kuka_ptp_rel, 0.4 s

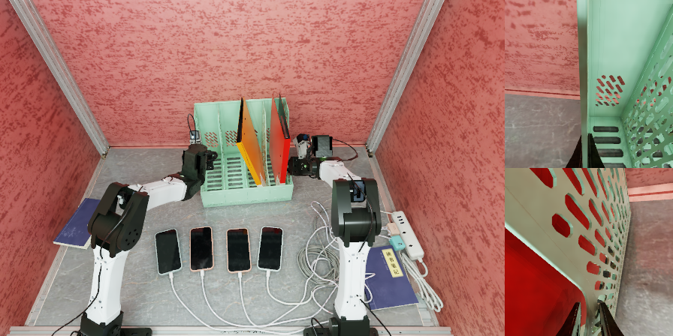R joints 1 128 94 -15 -31 3, 560 -201 86, 55 53 -64, 32 -85 -42, 18. L joints -25 127 86 19 -28 -11, 588 124 141, 94 9 -33, 10 -100 0, 2. Camera -148 -74 908, 65 1 -76, 0 -100 -1

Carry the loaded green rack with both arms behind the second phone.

R: PTP_REL {A1 0.19, A2 -0.18, A3 6.95, A4 -6.90, A5 0.49, A6 -0.62}
R: GRIP(11.1)
L: PTP_REL {A1 0.76, A2 -1.07, A3 4.38, A4 -4.69, A5 1.09, A6 -1.08}
L: GRIP(0.0)
